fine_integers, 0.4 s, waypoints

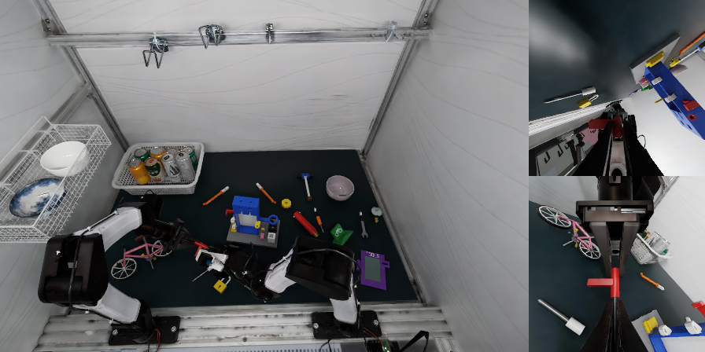R 212 117 92, 60 76 -24, 75 -43 50, 6. L 238 170 99, -5 -79 -61, 75 -43 50, 12. Camera -138 -58 879, 65 -1 -76, -2 -100 -1
21185,11689,9176,-17347,-15342,-17778,556,23805,17034,9860,20852,9116,-5114,1165

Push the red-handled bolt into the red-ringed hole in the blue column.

21165,11741,9090,-17387,-15203,-17867,1878,23826,17114,9938,20792,9125,-5188,690
